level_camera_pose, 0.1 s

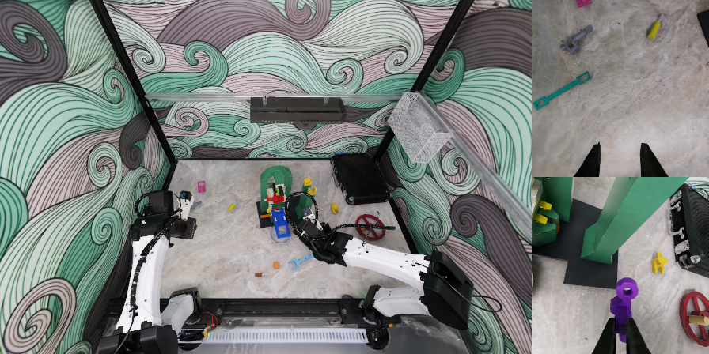R 197 769 394, 14 63 76, 88 -43 20, 10. L -268 698 359, 6 88 47, 99 0 -14, 34. Camera 887, 0 76 64, 100 0 0
R549692348514563576588457520010 L433674340506588547599500486034

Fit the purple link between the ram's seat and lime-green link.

R542685351504548588596473511000 L433674340507588547599500486035
